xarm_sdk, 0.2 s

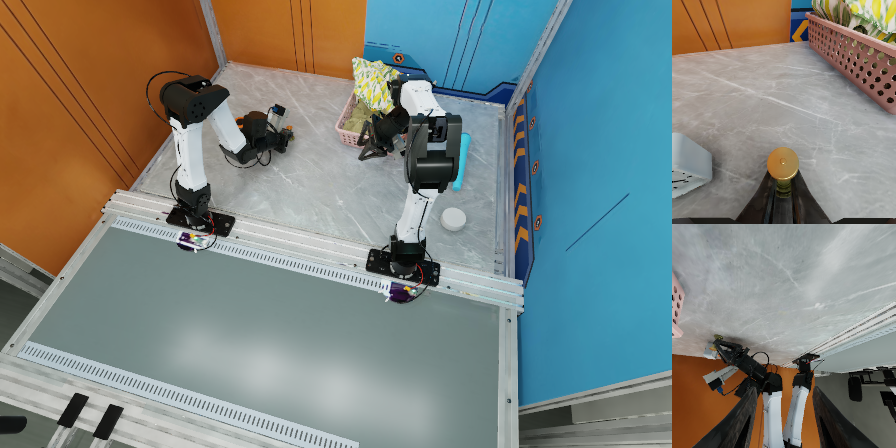R 250 -124 161, -16 60 -78, -95 -32 -5, 51. L 394 158 28, 85 -32 -41, -34 -94 2, 14. Camera -461 -240 888, 52 14 -84, 26 -97 0
right.set_servo_cartesian([249.9, -124.4, 161.0, -176.4, 38.5, -69.1])
right.set_gripper_position(474)
left.set_servo_cartesian([394.2, 158.2, 27.6, 177.4, -65.6, -17.7])
left.set_gripper_position(127)

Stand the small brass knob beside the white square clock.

right.set_servo_cartesian([249.9, -124.4, 161.0, -176.4, 38.5, -69.0])
right.set_gripper_position(480)
left.set_servo_cartesian([402.1, 164.2, 29.9, 179.3, -68.8, -17.0])
left.set_gripper_position(0)
